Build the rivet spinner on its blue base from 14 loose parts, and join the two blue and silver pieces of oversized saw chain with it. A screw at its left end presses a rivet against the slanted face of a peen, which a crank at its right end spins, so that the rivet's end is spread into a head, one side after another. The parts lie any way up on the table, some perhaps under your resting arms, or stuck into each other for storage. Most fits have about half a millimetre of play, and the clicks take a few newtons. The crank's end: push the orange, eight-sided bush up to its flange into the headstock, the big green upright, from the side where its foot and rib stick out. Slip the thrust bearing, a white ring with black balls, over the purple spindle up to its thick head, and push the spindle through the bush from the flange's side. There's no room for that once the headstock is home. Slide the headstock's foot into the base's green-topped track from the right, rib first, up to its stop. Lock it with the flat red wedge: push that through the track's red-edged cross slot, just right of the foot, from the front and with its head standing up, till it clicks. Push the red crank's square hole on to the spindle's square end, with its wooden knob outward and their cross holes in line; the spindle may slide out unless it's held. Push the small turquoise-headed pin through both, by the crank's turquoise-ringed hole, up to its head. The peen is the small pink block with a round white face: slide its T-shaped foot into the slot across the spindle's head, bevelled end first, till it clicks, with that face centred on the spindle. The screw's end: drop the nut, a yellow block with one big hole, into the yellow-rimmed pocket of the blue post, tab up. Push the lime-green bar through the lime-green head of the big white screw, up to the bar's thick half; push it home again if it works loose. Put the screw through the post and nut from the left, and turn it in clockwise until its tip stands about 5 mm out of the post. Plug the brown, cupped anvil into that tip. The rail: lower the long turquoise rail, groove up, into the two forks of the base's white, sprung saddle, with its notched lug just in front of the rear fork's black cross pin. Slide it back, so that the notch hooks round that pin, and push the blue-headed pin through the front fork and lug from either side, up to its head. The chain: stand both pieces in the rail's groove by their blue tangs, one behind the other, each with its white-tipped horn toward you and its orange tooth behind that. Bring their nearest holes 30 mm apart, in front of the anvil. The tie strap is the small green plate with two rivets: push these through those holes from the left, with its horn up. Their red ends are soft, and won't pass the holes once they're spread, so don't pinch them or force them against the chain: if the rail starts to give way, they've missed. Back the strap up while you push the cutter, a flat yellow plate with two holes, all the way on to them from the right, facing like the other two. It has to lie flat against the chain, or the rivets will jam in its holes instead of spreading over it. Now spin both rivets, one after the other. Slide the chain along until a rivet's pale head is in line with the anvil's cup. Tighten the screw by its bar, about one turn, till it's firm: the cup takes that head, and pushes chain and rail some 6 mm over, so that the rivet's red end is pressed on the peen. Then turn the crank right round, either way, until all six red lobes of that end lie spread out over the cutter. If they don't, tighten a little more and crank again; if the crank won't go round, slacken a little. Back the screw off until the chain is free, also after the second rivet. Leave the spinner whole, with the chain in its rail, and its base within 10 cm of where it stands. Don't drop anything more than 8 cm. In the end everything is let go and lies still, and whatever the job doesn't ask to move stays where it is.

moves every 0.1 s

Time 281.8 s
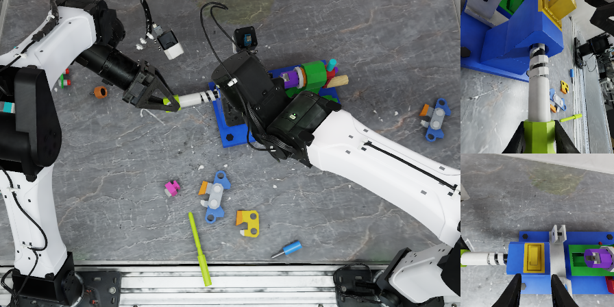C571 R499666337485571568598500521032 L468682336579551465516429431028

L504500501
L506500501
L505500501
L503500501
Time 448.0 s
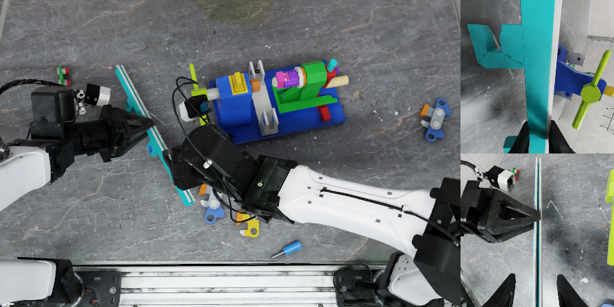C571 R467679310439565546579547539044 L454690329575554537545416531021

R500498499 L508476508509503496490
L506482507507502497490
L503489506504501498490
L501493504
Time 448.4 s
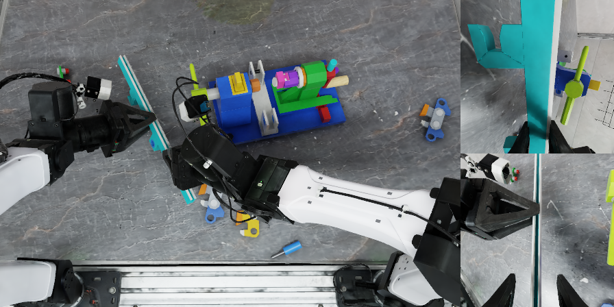C571 R467679310439565545579547539044 L456685330578549539542413525021

L500496503
L499498502
L499500501
hold
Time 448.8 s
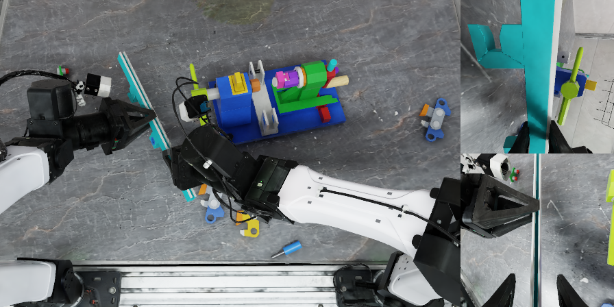C571 R467679310439565545579547539044 L456684331578549539542413524021

hold
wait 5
R496505504
R492509508500501500500
R489512511
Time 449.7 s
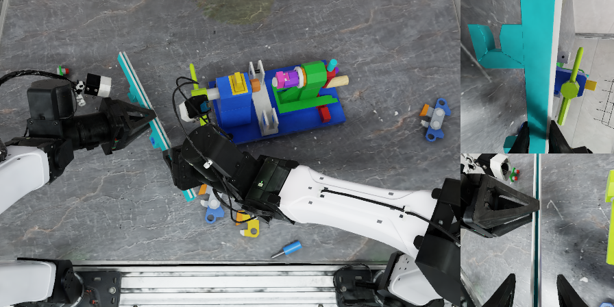C571 R467679310439565545579547539044 L456684331578549539542413524021

R488513512501502500500
R488512512
R489509512
R488506513
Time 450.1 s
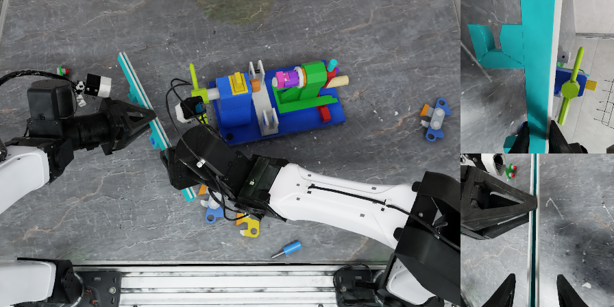C571 R465682311440566545580546539044 L456684331578549539542413524021

R488507514
R489507513
R491508513
R492507513
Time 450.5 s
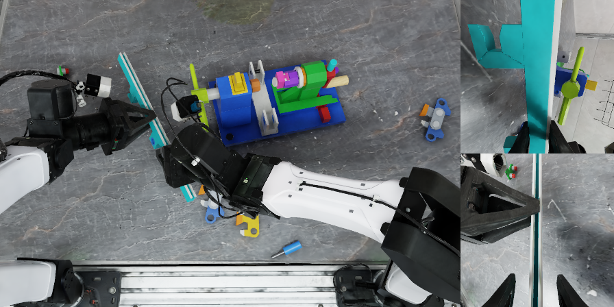C571 R463684312439565545579547539044 L456684331578549539542413525021

R493506512501502500476
R494505511501501500476
R495504510501501500487
R497505509
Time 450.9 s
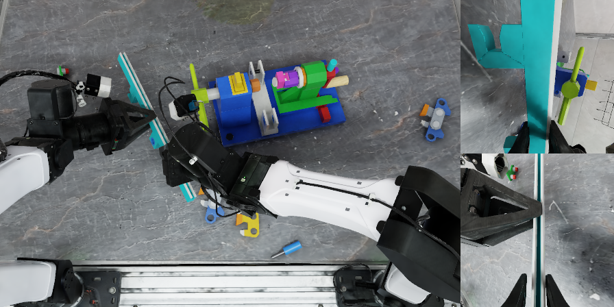C571 R462683313439565545579547539021 L456684331578549539542413525021

R496506508
R496506508
R497505507501501500490
R499503505501501500490
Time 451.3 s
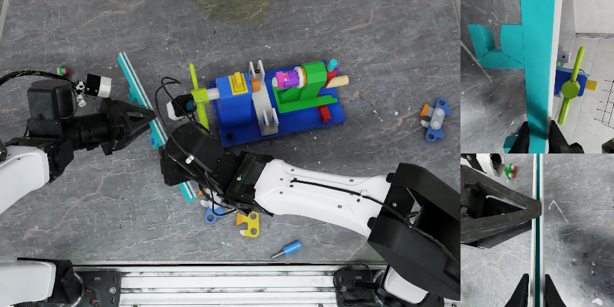C571 R461685314440566545580546539015 L456684331578549539542413524021

R500499504501501501494
R499498503
R499498503
R499498503
R499498502501500501487
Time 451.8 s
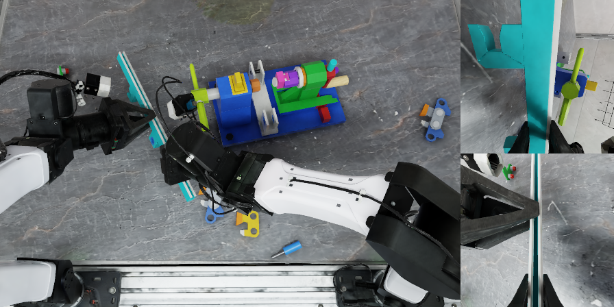C571 R461685314440565546580546539013 L456684331578549539543413524021

R499498502501500501487
R499498502501500501488
R500498501
R500498501 L501501498
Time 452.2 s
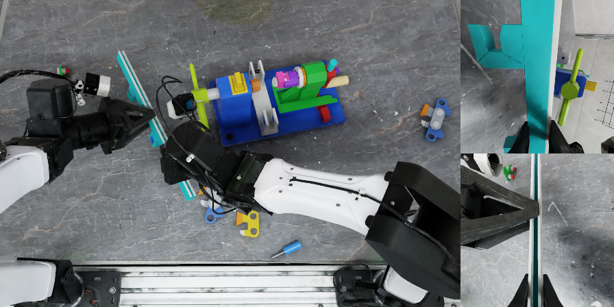C571 R461685314439565546579546539013 L456684332578549540543413524021

L501501498
L501501498
L501501498
L501501498
L501501498
L501501498
L501501498
L501501498
L501501498
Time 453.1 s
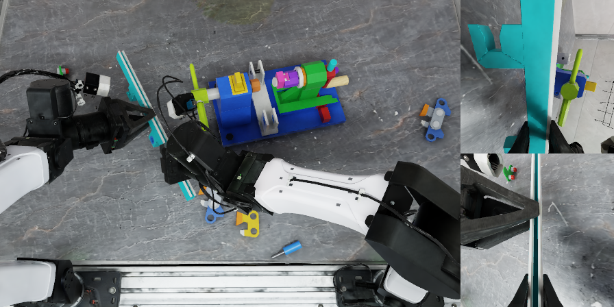C571 R461685314439565546579547539013 L455684332578549540543413524021

L501501498
L501501498
L501501498
L501501498
L501501498
L501501498
L501501498
L501501498
L501501498
L500501498
L500501498
L500501498
L500501498
L501501500500501500490
L501501501501500500490
L501501501501500500514
L500501501501500500514
L500501501501501500512
R501501498 L496500506503500501500
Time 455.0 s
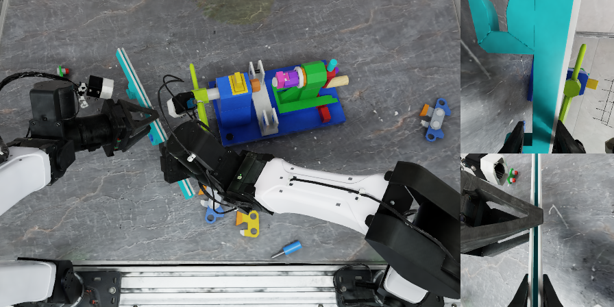C571 R461685315439564547579547539013 L457685330579549538542413525033

R501502498 L496499507504499502500
R501502498 L497499506504500501500
R501502498 L497499506504500501500
R501502498 L497499506503500501500
R501502498 L489495501503499501500
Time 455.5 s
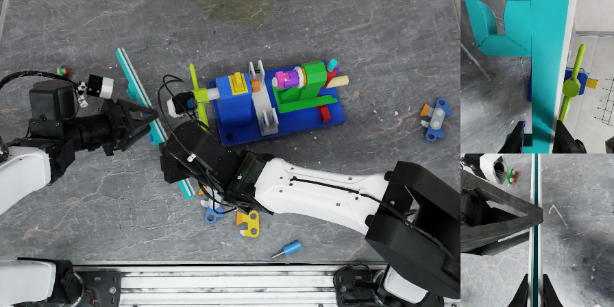C571 R461685315439564547579547539013 L456685331579548538542412523033

R501502498 L482490496
R505488498499501498490 L479486492
R510473499500501497490 L481485488
R513458500501502497490 L485486487
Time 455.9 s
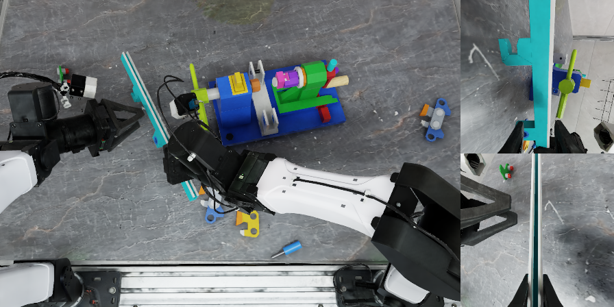C571 R463683314441567546581545538013 L450682330577548542542412522033

R507458502 L492491489
R511458504502502499490 L497493492
R517464503501502496490 L501495495
R524466502501502493490 L500495497
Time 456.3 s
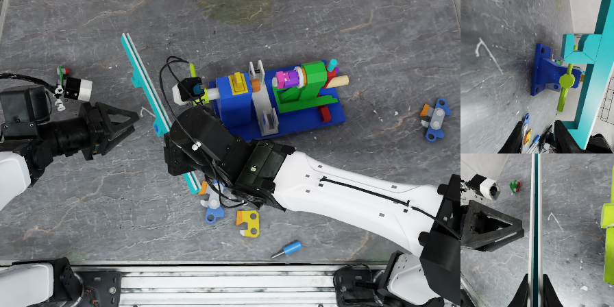C571 R466671315442566548582544537013 L448681327578548540543412523033

R532467503503503491490 L500494499
R539470504504504489490 L500494500
R544477505505505487490 L500494500
R548487505505506485490 L500496500
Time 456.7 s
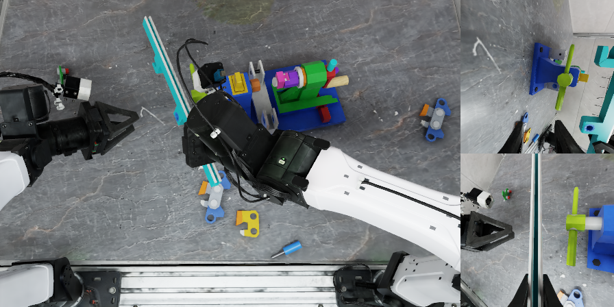C571 R477661316450568553586537534013 L448680327578548540543412522033

R549494505505506485490
R551499505505505485490
R538504503503504487490
R539509502502504486490
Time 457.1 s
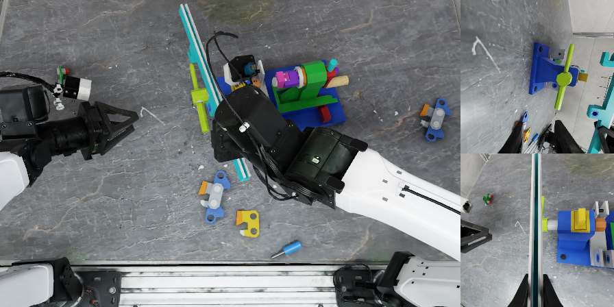C571 R490658318460570560592527530013 L448680327578548540543412522033

R541510502503504486490
R549510502503505485490
R539506503503504488490
R534512503504503489490
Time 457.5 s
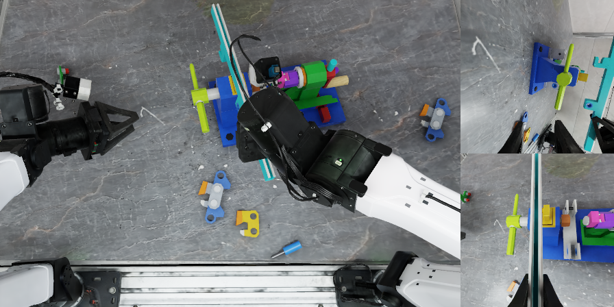C571 R501660319470572563595517525013 L448680327578548540543412522033

R533523503503502488490
R537532503503503487490
R526520505503503491490
R517516505504502494490
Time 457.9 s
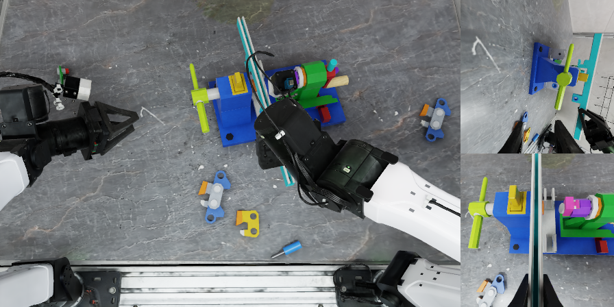C571 R511668319480574564597507522013 L448680327578548540543412522033

R511515505504501496490
R513520504504501496490
R512519505503501496490
R509513505504501498490
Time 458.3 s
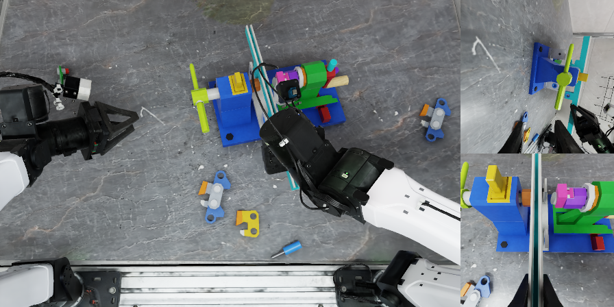C571 R515675319484574565598503521013 L448680327578548540543412522033

R504505506504500499490
R502505505504500499490
R501505504
R502508503
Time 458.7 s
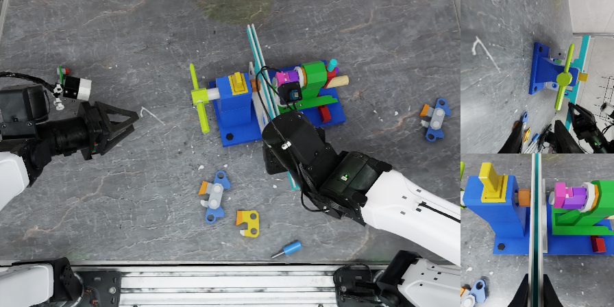C571 R516677319483573567598503521013 L448680327578548540542412522033

R502510502
R502510502
R501510503
R501509503
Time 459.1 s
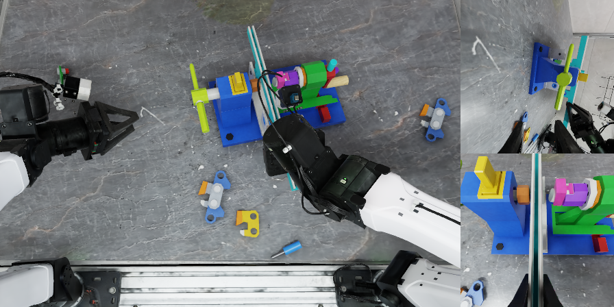C571 R516679319483572567598503521013 L448680327578548540542412523033

R501507503
R502507502
R503508501
R503509501499500497490
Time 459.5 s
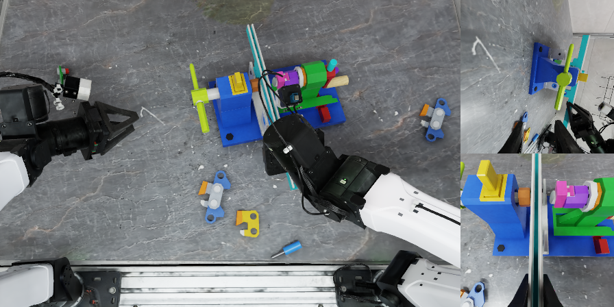C571 R515679320482571568598504521013 L448680327578548540542412522033

R503508501499500497490
R503507501
R501504500
R501502500
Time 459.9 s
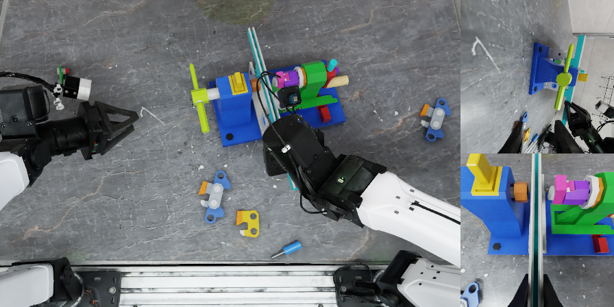C571 R516680320484572567598502521013 L448680327578548540542412522033

hold
hold
R500503500
R500505501
R500505501
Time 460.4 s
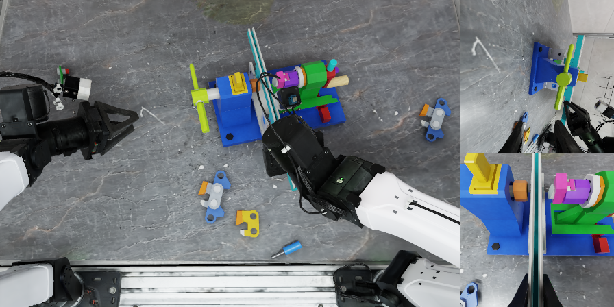C571 R516681320484572567598501521013 L448680327578548540542412522033

R500502500
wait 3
R499501500
R498503500501499500490
R498503499
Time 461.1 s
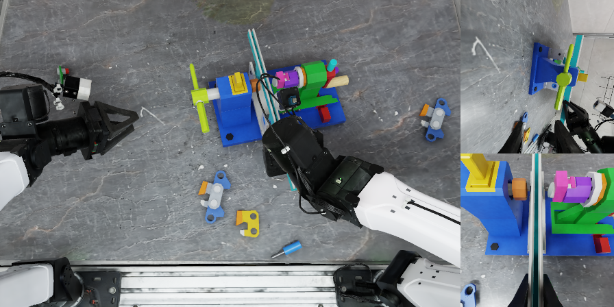C571 R516682320484572567598501521013 L448680327578548540542412522033

R499502499
hold
hold
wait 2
R499504500
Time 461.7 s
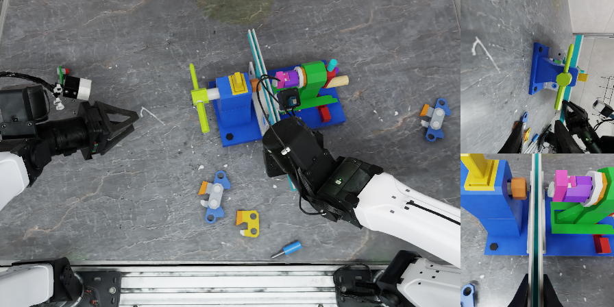C571 R516683320484572568598501521013 L448680327578548540542412522033

R499507500
R499506500
R500507500
R500508499
